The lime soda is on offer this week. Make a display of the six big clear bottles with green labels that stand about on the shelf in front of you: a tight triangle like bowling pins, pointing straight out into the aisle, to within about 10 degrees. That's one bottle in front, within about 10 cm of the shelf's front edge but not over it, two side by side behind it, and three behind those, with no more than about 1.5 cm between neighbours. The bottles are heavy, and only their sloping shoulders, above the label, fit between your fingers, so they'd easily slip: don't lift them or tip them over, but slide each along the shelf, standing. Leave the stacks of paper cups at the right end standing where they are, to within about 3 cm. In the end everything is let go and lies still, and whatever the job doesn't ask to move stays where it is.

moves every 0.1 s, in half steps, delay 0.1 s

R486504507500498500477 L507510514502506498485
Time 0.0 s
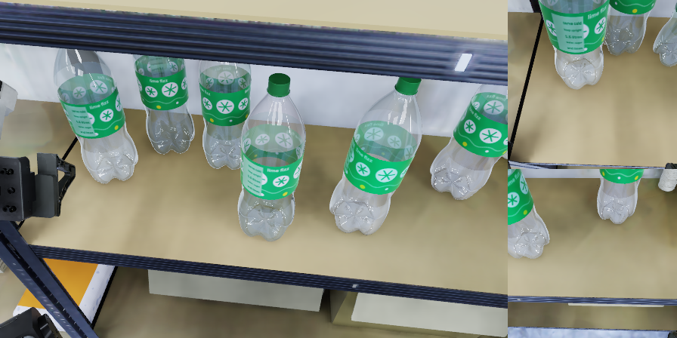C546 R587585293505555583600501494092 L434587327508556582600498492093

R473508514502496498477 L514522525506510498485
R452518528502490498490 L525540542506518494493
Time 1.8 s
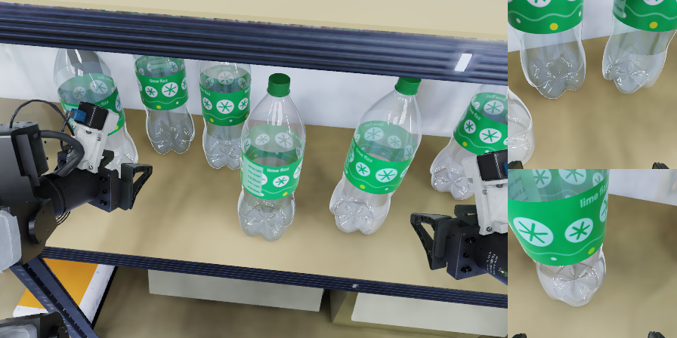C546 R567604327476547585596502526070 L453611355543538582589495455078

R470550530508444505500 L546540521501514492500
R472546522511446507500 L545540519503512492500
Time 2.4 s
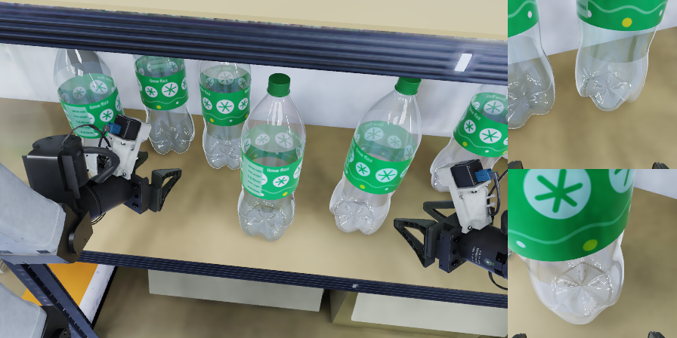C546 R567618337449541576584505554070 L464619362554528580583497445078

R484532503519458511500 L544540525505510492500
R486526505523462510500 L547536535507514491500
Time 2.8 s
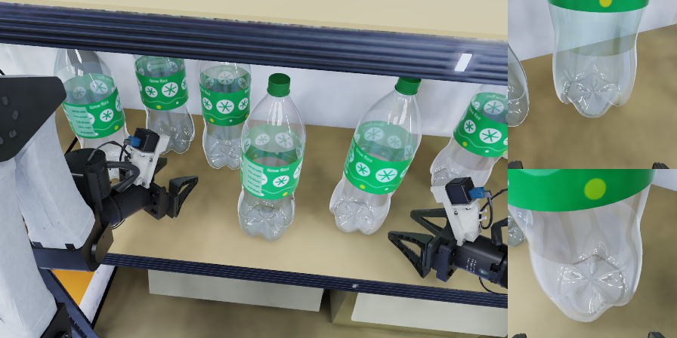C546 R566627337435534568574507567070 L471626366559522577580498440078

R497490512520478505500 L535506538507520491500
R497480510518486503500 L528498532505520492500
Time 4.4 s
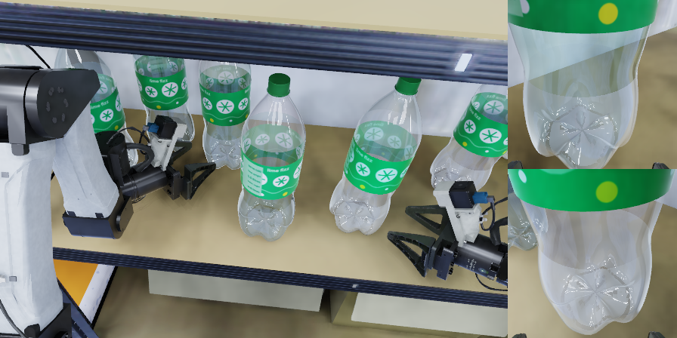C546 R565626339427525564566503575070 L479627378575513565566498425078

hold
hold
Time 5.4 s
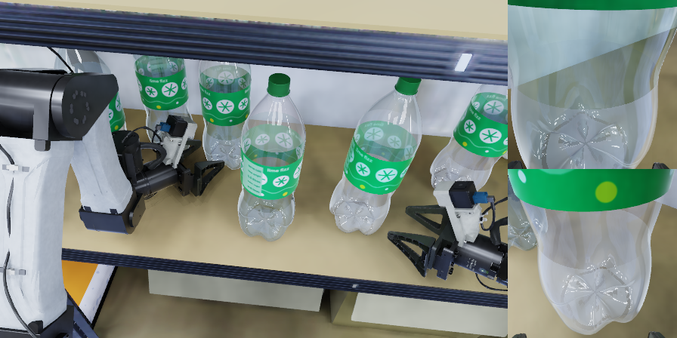C546 R565626339427525564566503575070 L483631384576512564565498424078

L532496506502502498500
L540494495504510498500
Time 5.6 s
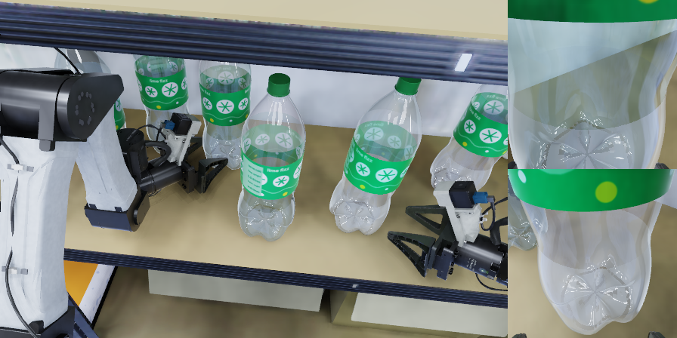C546 R565626339427525564566503575070 L484630385575511565566499425078

L555488478506522496500
L572482465508532495500
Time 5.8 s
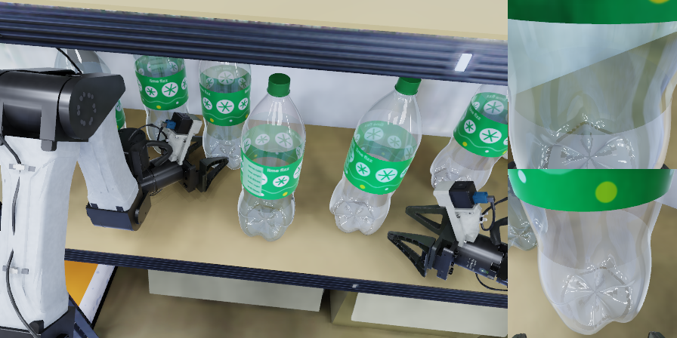C546 R565626339427525564566503575070 L484630386575511565566499425078

L580484464506536496500
L586484466506538496500
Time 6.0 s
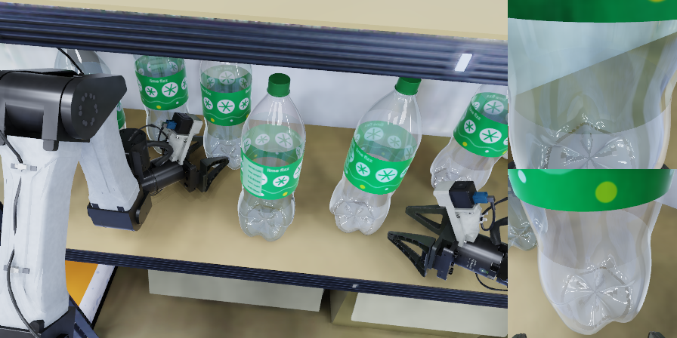C546 R565626339427525564566503575070 L485630386575510565565499424078

L598484463504544496500
L603486460504548498500
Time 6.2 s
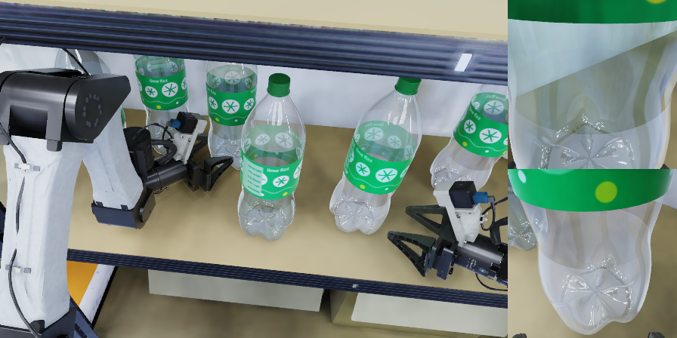C546 R565626339427525564566503575070 L488630386578510562563499422078

L613486458504554498500
L621488453506560498500
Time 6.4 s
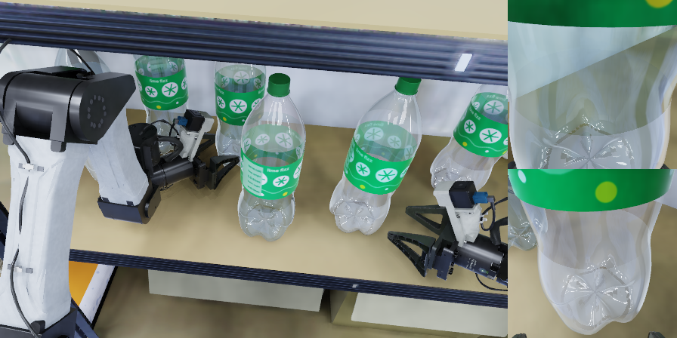C546 R565626339427525564566503575070 L492630387581510558558499419078

L617490451506558498500
L611490450506556498500
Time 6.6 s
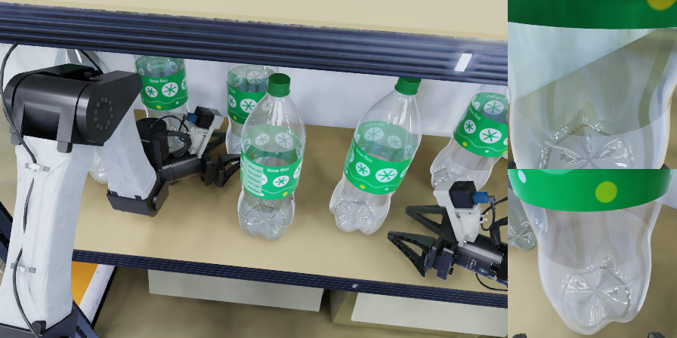C546 R565626339427525564566503575070 L497630388585510551551498414078

L597490449506550500500
L587490452506546500500
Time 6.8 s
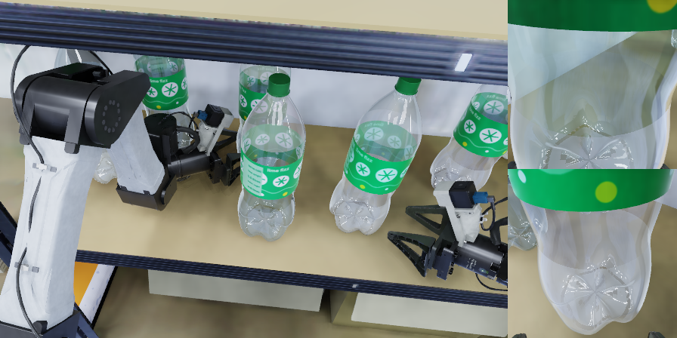C546 R565626339427525564566503575070 L502630388589509544545498411078

L571490451506538500500
L561492452506532498500
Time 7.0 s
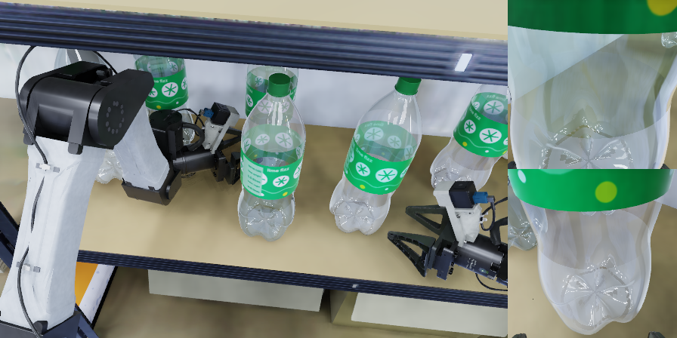C546 R565626339427525564566503575070 L505630388591510540540498409078

L547496457506524498500
L539500461504520500500
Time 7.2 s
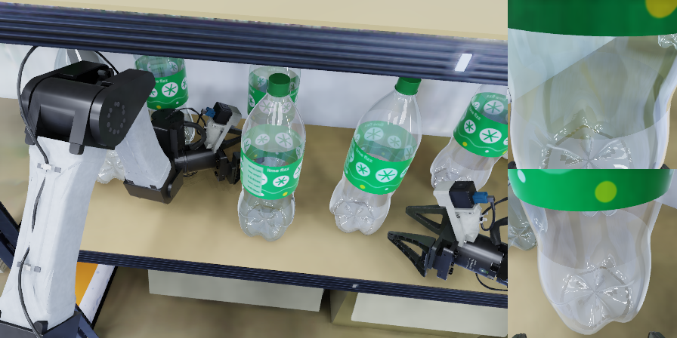C546 R565627339427525564566503575070 L506630388592510539539498408078

L536502465502518500500
L532502470500516500500
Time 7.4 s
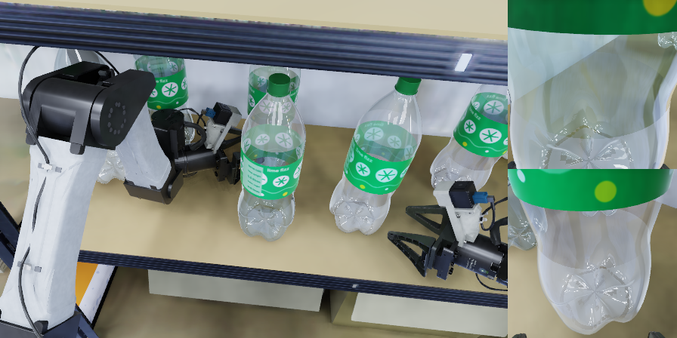C546 R565627339427525564566503575070 L506630388592509539539498408078

L528504472500514500500
L524506476500512502500
L521510478498508502500
L521508478498508502500
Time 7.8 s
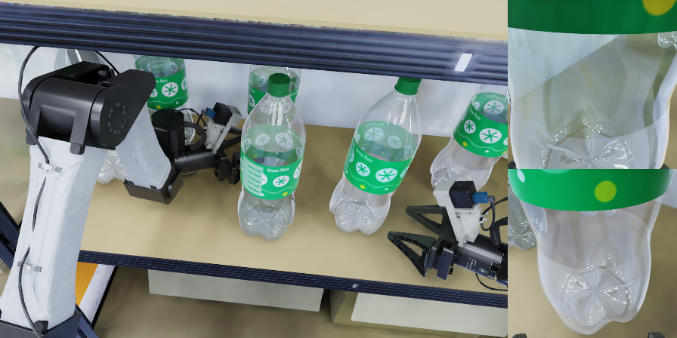C546 R565627339427525564566503575070 L506630388592509539539499408078

L521508478498508500500
L521508478498508500500
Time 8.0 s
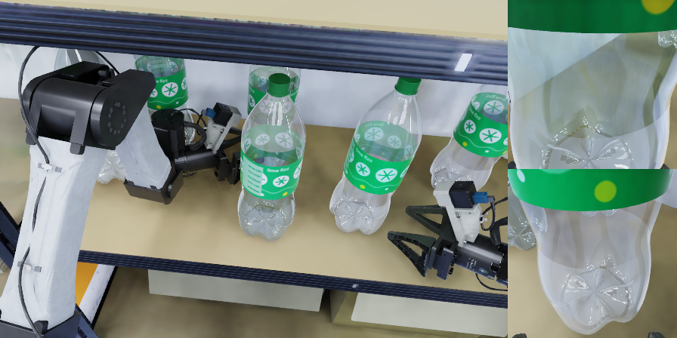C546 R565627339427525564566503575070 L506630388592510539539499408078

L521508478498508500500
L521508478498508500500
L521510478498508502500
L519508479498508502500
L519508481498508500500
L519508481498508500500
R493508509 L487502481498502500514
